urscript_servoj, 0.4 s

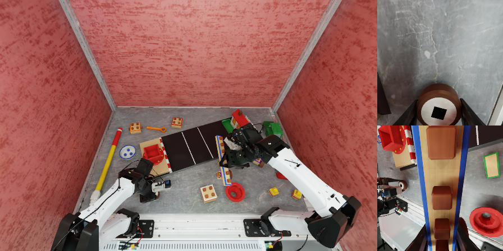R joints 31 74 74 -67 -21 28, 210 -107 211, 12 49 -86, 15 -87 -47, 31. L joints -19 60 29 -50 12 58, 144 216 28, 6 -25 -97, -98 -21 -1, 51. Camera -119 58 886, 63 -1 -78, -1 -100 1
servoj([0.5375, 1.2973, 1.2914, -1.1766, -0.3716, 0.4883]) # right
rq_move(170) # right
servoj([-0.3255, 1.0555, 0.5015, -0.8696, 0.2148, 1.0163]) # left
rq_move(115) # left

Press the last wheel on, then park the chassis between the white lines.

servoj([0.3999, 1.2842, 1.1843, -1.2616, -0.3572, 0.2259]) # right
rq_move(255) # right
servoj([-0.5878, 0.8663, 0.5427, -0.8670, 0.1361, 0.7139]) # left
rq_move(228) # left
